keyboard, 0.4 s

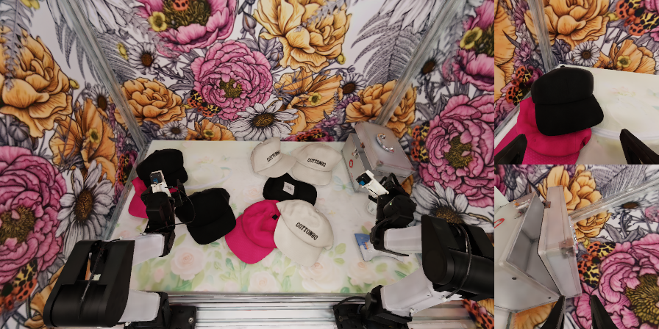R 498 608 452, 41 -3 91, 32 -93 -18, 26. L -295 648 445, -30 22 93, 95 2 30, 93. Camera 795, 0 76 64, 100 0 0

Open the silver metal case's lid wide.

R> s1
